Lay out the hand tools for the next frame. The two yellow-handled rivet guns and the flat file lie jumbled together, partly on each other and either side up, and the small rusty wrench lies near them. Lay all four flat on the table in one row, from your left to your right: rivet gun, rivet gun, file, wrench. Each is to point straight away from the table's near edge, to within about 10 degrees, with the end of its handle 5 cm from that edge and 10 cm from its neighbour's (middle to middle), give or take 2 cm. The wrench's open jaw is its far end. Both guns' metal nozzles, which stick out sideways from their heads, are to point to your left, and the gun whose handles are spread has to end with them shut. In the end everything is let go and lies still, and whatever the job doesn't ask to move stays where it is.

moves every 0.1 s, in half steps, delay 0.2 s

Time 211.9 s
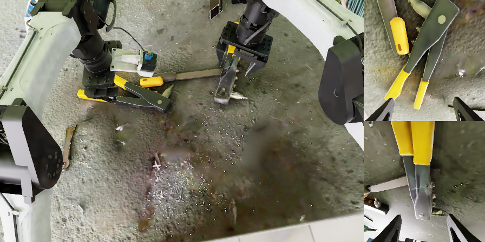C561 R507669368467594487590527466062 L439663362499599510494510401080

R501490503 L510512501495532496500
R499490502 L510512497496522494500
R499490502 L511512498498516495500
R499490502 L511514500498512493500
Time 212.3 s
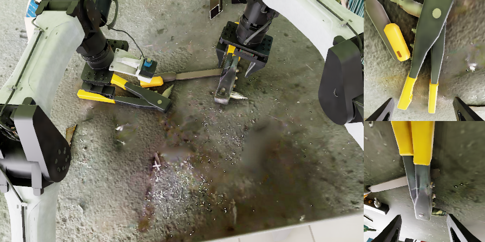C561 R507669368467594487590527466062 L439666364499600510475509404080

R501490503 L511520500498510493500
R499490502 L510520501498510493500
R499490502 L510518501500508494500
R499490502 L509512503500506494500
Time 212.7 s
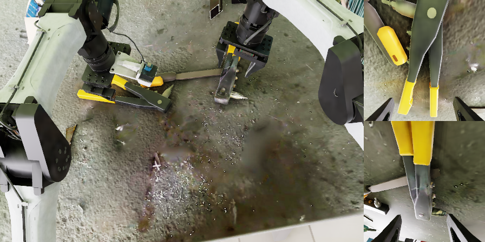C561 R507669368467594487590527466062 L439668364500600509470508405080

R499490502 L511508500500506494500
R499490502 L509498503500506494500
R499490502 L510498501500504494500
R499492502 L511496500500504494500
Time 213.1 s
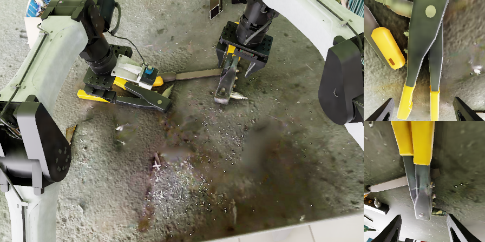C561 R507669368467594487590527466062 L439670365500600509469508405080

R499492502 L511496500500504494500
R499492502 L509498499500504494500
R501492503 L509496499500504494500
R499492502 L509496499500504494500
R500492500 L509494499500504494500
R500492500 L509494499500504494500
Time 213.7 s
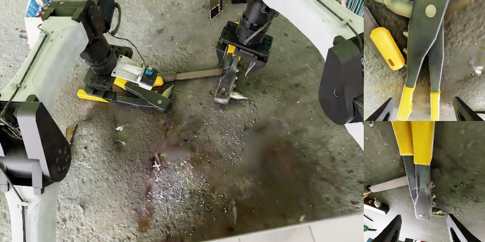C561 R507669368467594487590527466062 L439670365500600509469508405080

R499492502 L509494499500504494500
L509494499500504494500
L509494499500504494500
L509494499
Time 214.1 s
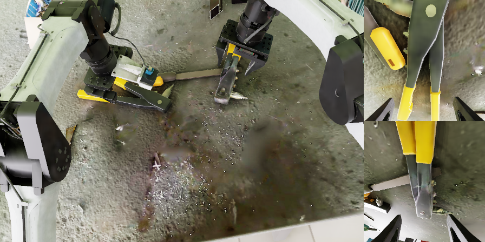C561 R507668368467594488590527466062 L439670365500600509469508405080

L506494500
L504494499
L502494501
L500494500
